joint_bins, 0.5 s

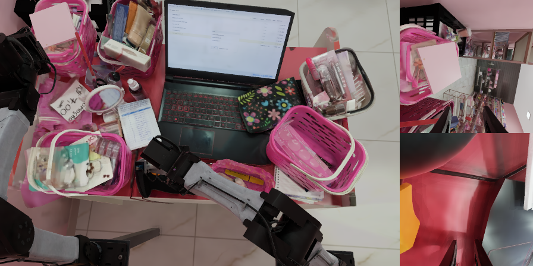R joints 59 127 90 -36 10 -38, 278 88 18, 31 16 -94, 95 5 32, 22. L joints 13 102 79 1 -5 -91, 531 446 261, 88 29 -37, 36 10 93, 40. Camera 125 -13 860, 28 4 -96, 4 -100 -3

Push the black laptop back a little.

127 128 130 127 125 126 96 128 128 128 128 128 128 109
